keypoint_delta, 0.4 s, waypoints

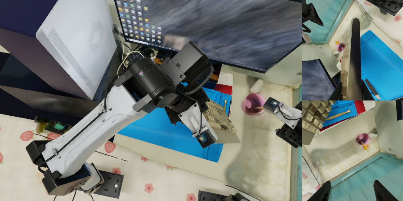R 412 583 164, 9 92 38, 58 -36 73, 69. L 129 499 165, 60 80 -5, -74 53 -41, 26. Camera 807, 0 93 38, 100 0 0

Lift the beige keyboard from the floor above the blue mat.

R500500500497502497503499503 L513520526563452514519473491
